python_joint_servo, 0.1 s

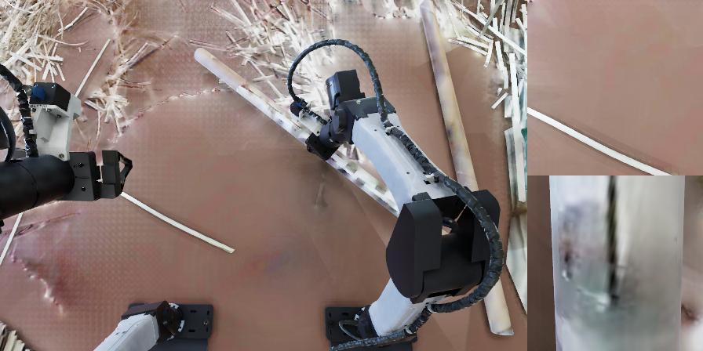R joints 10 116 87 -47 -11 -37, 424 -120 57, 19 23 -95, 75 -66 -1, 40. L joints 12 77 99 -83 6 12, 278 269 312, 49 -1 -87, -3 -100 0, 93. Camera 137 -8 713, 29 3 -96, 1 -100 -3
right.servo_j([0.177, 2.032, 1.525, -0.827, -0.193, -0.644])
right.gripper.move(0.040)
left.servo_j([0.206, 1.342, 1.724, -1.456, 0.108, 0.203])
left.gripper.move(0.093)

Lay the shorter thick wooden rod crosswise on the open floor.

right.servo_j([0.268, 1.979, 1.487, -0.872, -0.225, -0.787])
right.gripper.move(0.028)
